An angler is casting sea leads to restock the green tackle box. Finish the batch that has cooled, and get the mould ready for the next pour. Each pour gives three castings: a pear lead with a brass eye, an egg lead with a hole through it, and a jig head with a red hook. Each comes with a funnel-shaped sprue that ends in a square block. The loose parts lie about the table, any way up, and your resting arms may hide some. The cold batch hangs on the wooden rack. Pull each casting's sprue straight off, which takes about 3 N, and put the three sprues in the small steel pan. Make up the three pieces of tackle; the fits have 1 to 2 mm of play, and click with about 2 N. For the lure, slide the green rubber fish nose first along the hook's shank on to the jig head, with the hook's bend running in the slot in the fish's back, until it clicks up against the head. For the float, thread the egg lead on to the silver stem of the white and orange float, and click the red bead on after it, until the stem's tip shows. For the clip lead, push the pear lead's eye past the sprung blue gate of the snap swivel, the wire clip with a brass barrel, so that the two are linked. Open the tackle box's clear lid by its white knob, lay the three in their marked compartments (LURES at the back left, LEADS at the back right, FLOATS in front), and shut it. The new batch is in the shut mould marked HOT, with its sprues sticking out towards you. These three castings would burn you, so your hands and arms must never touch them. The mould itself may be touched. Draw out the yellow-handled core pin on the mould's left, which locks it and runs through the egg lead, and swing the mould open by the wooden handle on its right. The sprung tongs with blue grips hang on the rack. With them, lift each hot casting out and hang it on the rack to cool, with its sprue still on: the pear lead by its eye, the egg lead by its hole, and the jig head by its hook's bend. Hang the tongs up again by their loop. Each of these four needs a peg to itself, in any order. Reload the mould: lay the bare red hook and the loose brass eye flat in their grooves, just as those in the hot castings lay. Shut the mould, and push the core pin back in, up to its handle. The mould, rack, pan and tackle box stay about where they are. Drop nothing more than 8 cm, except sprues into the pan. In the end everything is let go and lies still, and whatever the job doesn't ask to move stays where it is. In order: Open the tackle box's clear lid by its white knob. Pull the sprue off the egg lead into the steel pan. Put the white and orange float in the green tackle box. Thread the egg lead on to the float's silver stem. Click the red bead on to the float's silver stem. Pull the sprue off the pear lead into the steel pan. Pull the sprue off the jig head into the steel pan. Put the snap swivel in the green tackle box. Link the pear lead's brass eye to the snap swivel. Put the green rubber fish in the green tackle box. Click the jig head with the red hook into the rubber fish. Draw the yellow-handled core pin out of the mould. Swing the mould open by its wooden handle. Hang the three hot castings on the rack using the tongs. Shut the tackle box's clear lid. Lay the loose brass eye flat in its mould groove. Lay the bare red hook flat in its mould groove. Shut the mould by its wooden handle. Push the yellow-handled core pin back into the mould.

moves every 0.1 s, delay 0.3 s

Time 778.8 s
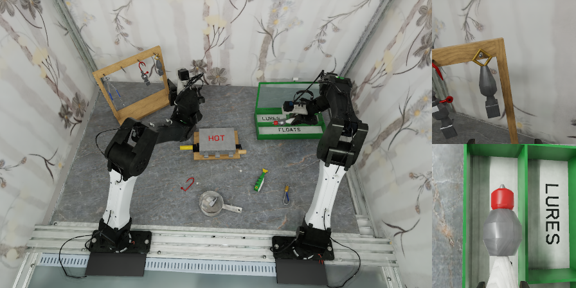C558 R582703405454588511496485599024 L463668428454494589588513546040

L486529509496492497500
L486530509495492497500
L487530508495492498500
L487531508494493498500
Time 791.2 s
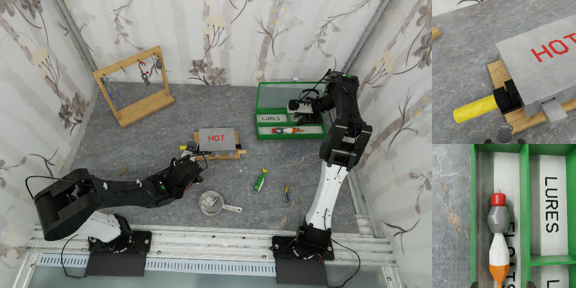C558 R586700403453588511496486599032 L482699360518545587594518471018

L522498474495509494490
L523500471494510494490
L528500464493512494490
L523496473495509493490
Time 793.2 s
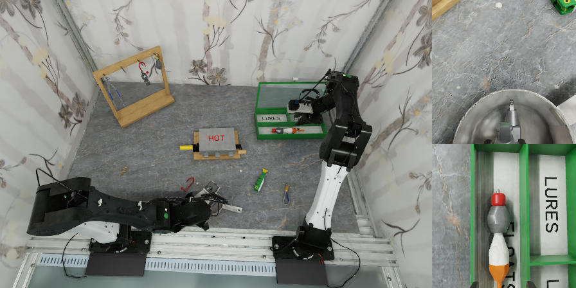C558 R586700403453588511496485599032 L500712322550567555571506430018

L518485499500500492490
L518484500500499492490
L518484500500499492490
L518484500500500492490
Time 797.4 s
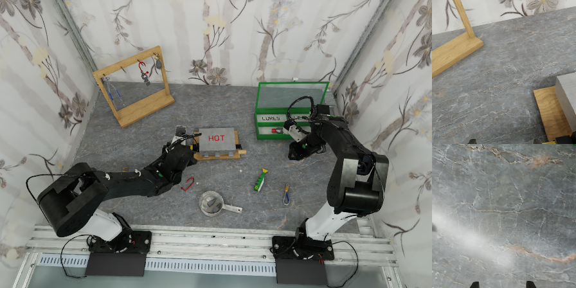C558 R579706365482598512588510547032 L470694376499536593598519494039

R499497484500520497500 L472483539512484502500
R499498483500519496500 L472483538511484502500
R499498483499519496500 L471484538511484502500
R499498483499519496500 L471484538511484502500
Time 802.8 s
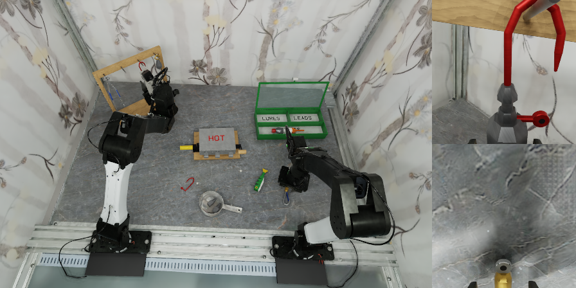C558 R573721338500600500594500466035 L432679437440496580579486559039

R499504499 L499508502
R499504499 L500504501
R499503499
R499502499 L500498500
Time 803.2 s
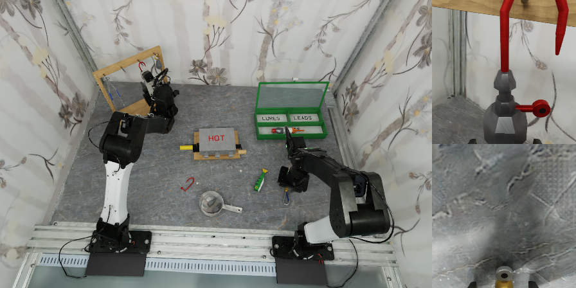C558 R573722338500600501594500466035 L432681438441498581580487559039

L500497500
L500498500
hold
hold
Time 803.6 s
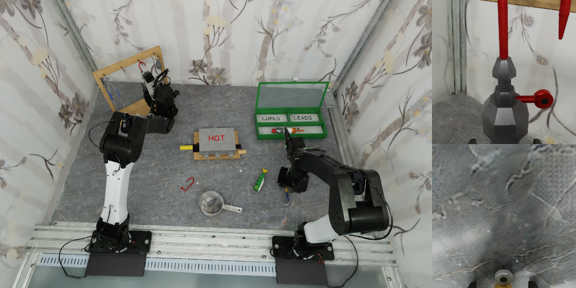C558 R573723338500600499594500465035 L432682438441499581580488559039

R499500500501499500465 L500499499501500500461
R499500500501499500465 L500499499501500500461
R500500500501500500485 L500499499501500500482
R500500500501500500490 L500499499501500500483
R500500500501500500490 L500499499501500500483
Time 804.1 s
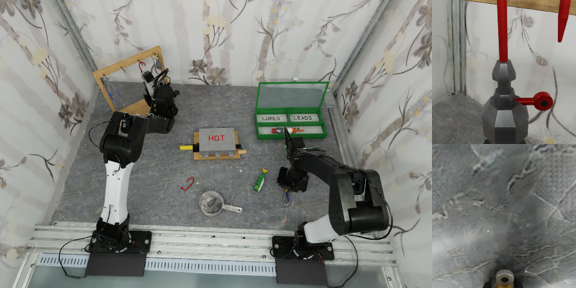C558 R573723338500600499594500466013 L432682438441499581580488559019

R500500500500500500490
hold
hold
hold
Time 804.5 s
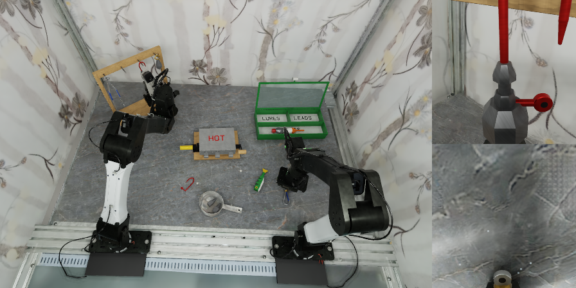C558 R573723338500600499594500466011 L432682438441498581580488558018

hold
L500502500
L500502500
L500502500
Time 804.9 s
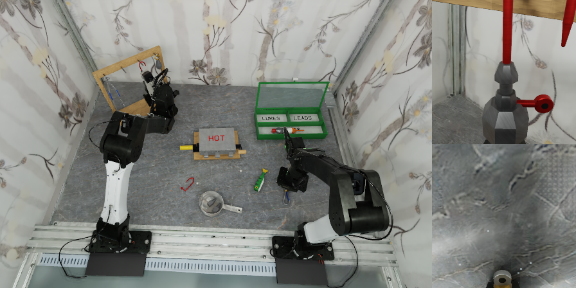C558 R573723338500600499594500466011 L432681438441498581580487558018

L499502500
L500502500
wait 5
R500493499500504500490 L501508500
R500487498500508500490 L503516501
R500486499500515500490 L506522499
R500486501501521501490 L508528497
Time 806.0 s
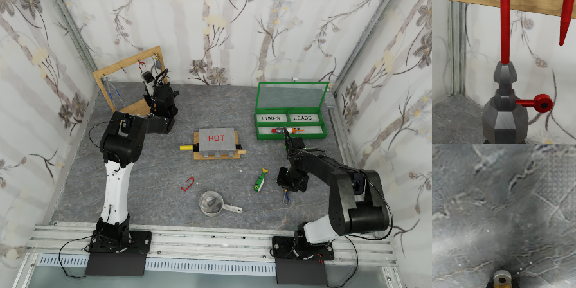C558 R573723338500600499594500465011 L432682438441498581580487558018

R500488504502523501490 L516526485495502501490
R500490504502522501490 L523513473496503501490
R500490504502521501490 L531498465499504500490
R500490505502516501490 L525481475504502499490
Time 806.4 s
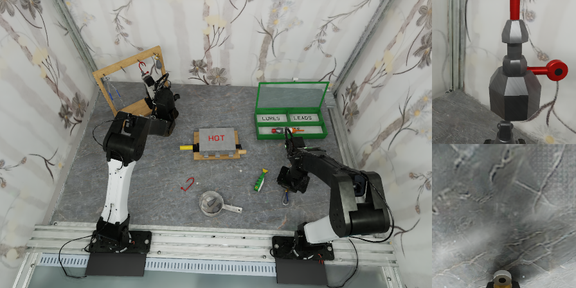C558 R573722337500600498588499453011 L433688438441498581580487558018

R500490505503516501490 L522467474505505498490
R500490505503517501490 L520466471503509498490
R500490505503518501490 L519472465499512499490
R500491504502520501490 L525475466499515499490
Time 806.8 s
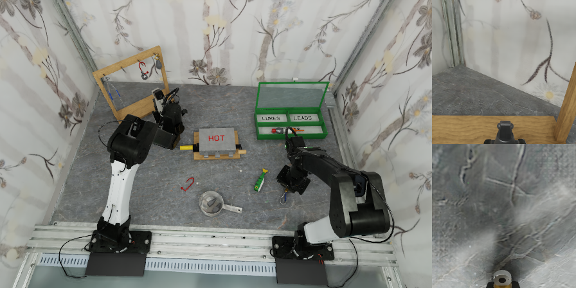C558 R573722337500600498579498438011 L441697428446504584584495554018

R500491504502521501490 L532481467497517499490
R500491505502520501490 L532486467496517499490
R500491505502520501490 L531488467495517499490
R500491505503521501490 L530489466494517499490
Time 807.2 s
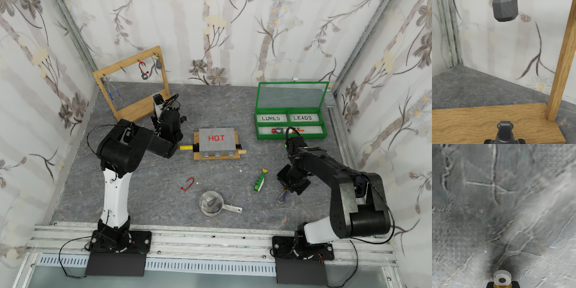C558 R573721337500600498568498426011 L445693417454507589589498546018

R500492505502521501490 L528491466494516499490
R500492505502521501490 L529493465494516499490
R500493505502521501490 L529496464493517499490
R500493505502520501490 L528498464493516499490
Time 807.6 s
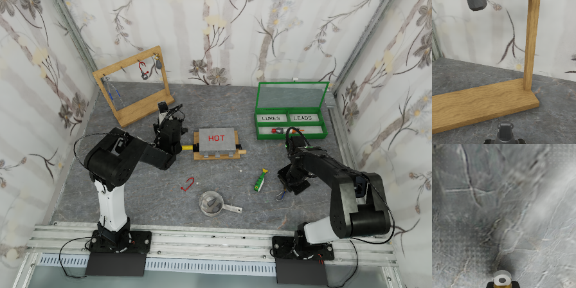C558 R573721337500600498553498415011 L453692405470514594595503530018

R500494505502521501490 L528498463492516499490
R500495505502521501490 L528499462492516499490
R500495505502521501490 L527501462492516500490
R500495505502521501490 L526503461491516500490
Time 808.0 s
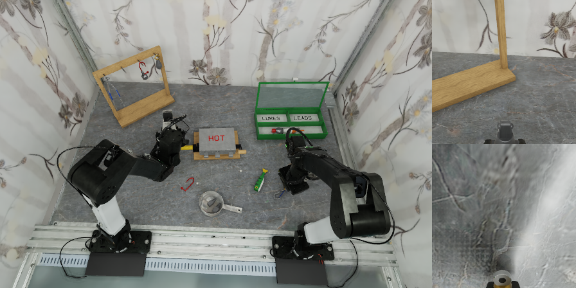C558 R572721337500600498536499407011 L460693393486521597599507513018

R500496505502521501490 L526505461491516500490
R500497505502520501490 L525506461491515500490
R500498505502519501490 L525507460491515500490
R501499504502518501490 L524508460490515501490
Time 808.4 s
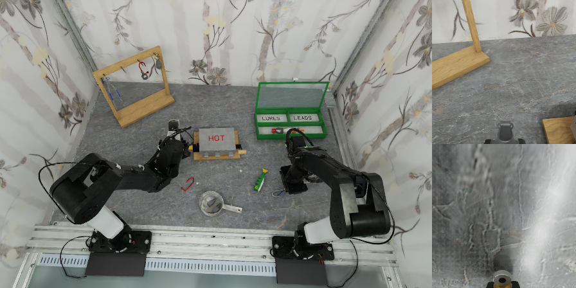C558 R572721337500600498518498402011 L468694381502529596600509496018

R501500503502517501490 L523508460490515501490
R501503502501513501490 L522509460490514501490
R501507500500509500490 L522511459490514501490
R501509499500506500490 L521512459490514501490
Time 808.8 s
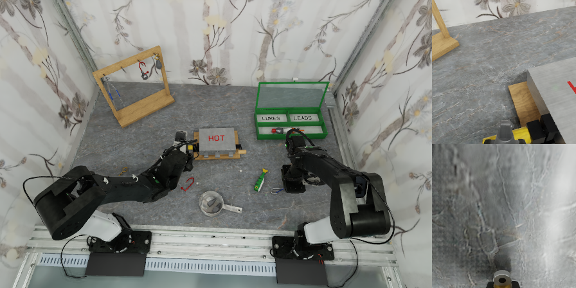C558 R572721338500600500501500400011 L476696369517537591597510478018

R501507499499504500490 L520512458490514501490
R501503499 L520511459490514500490
R501501500 L520511459490514500490
L520512459490514500490
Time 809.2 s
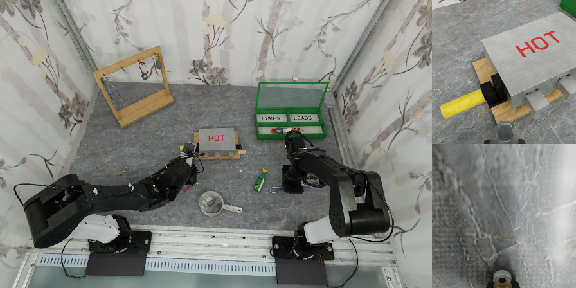C558 R572723338500600501493501400011 L484699356531546583592509461018

L520513459490514501490
L519512461491513500490
L513507472493509500490
L510506477494507499490
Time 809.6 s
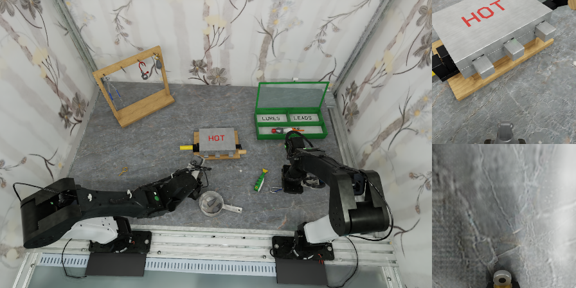C558 R572723338500600501492501400011 L491703344542554572584507446018

L509505479494506500490
L510505479495506500490
L509505481495505500490
L508503486496504499490
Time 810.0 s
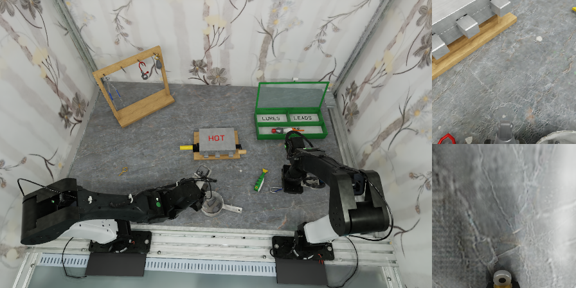C558 R572723338500600501491501400011 L495707335549559563577505436018

L507500489496503499490
L507499490497502498490
L507498489497502499490
L508498490497502498490
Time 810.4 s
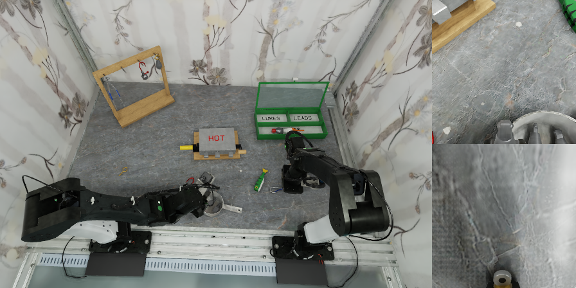C558 R572723338500600501491501400011 L497709329552563558572503431018

L508497491498502498490
L507495494498501498490
L506494496
L506493498
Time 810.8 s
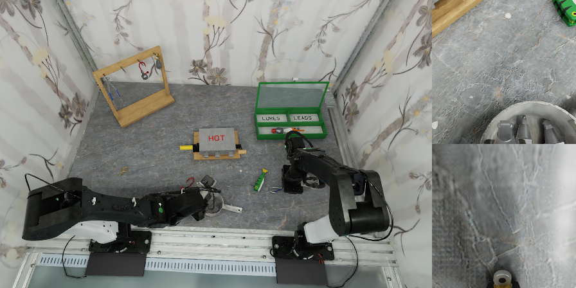C558 R572723338500600501491501400011 L498711327553565555570502429018

L506492498
L506492499
L506491499500500497490
L505492499
